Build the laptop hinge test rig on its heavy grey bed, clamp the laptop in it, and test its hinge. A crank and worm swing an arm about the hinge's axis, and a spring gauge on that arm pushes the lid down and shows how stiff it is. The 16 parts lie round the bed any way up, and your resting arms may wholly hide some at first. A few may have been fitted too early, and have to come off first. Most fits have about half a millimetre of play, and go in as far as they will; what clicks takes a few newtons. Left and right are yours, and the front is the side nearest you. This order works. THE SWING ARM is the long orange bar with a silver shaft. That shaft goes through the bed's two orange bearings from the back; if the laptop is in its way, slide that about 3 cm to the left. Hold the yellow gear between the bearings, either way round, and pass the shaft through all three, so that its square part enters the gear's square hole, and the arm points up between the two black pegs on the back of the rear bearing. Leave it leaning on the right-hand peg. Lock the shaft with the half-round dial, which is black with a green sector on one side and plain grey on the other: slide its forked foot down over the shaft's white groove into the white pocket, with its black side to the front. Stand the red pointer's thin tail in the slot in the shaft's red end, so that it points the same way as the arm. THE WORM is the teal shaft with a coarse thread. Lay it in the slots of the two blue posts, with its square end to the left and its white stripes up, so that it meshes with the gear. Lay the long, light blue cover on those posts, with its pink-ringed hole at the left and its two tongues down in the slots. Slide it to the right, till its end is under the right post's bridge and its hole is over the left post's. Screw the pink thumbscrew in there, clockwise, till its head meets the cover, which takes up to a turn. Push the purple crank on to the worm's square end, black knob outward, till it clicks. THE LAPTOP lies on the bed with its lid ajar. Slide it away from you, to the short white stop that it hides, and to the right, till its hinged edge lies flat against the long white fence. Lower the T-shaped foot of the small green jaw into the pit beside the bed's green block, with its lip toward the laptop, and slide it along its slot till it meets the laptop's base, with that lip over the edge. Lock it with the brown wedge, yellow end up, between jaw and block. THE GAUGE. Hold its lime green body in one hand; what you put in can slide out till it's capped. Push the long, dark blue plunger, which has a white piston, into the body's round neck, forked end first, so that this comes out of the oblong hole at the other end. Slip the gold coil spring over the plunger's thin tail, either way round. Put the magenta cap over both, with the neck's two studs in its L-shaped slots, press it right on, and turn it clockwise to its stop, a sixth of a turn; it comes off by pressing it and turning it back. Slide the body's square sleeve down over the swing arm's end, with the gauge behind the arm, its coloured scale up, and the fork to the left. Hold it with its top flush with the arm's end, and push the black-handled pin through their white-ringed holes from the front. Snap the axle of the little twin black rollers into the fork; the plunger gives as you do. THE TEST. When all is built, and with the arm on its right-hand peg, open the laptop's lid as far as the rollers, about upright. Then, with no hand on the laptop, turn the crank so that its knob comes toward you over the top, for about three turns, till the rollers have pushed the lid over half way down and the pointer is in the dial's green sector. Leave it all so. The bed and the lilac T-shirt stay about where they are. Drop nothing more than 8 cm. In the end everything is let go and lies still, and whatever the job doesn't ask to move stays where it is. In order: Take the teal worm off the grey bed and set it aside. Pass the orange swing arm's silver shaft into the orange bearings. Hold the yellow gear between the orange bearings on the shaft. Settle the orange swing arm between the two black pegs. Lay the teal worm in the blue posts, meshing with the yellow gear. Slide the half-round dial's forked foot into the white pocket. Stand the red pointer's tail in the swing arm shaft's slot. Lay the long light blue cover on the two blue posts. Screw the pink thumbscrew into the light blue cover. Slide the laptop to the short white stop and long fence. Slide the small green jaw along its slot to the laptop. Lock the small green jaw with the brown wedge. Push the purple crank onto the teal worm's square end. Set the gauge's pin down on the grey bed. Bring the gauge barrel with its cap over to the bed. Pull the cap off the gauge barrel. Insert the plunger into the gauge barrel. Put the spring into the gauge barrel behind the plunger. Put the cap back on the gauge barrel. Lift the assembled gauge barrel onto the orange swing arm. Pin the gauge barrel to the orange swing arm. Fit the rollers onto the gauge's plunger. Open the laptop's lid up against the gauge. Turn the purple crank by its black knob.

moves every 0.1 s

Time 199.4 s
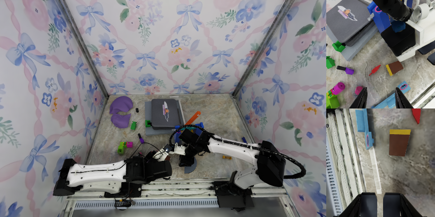C553 R528701313459590484523527593055 L500679312527569567570533437040

R496474526485555485490 L538483486523540530500
R498480524483554482490 L542481487524538529500
R500484523483553479490 L543480487523535526500
R502486521483552477490 L543480488523532523500
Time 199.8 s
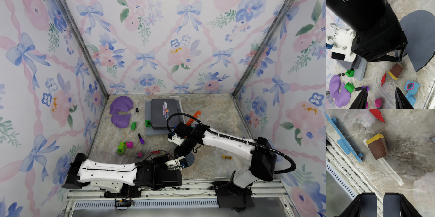C553 R525695319468594487569532565055 L512676307532565569529562427040

R502485520486549477490 L537482489520527519500
R502486519488546477490 L532484490517522516500
R503487517492540479490 L526485492513516512500
R503489515494534482490 L521487494510512508500
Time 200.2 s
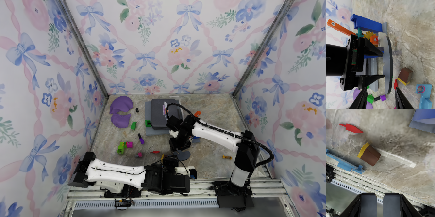C553 R521692324482597485594522527055 L520673305536561570501575434040

R505491511497526486490 L514490496507508504500
R505492509499519489490 L510492497504505501500
R505494507500512493490 L509493497503503500500
R504495507502507495490 L508494497
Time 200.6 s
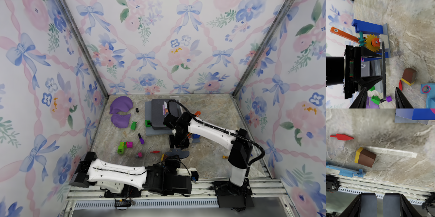C553 R522691325488598483599513509055 L521672305537560571495578437040

R503496506502504497490 L508494497
R502496507503503498490 L508494497
R501496508503502499490 L507495498
R500496508504502499490 L504497499
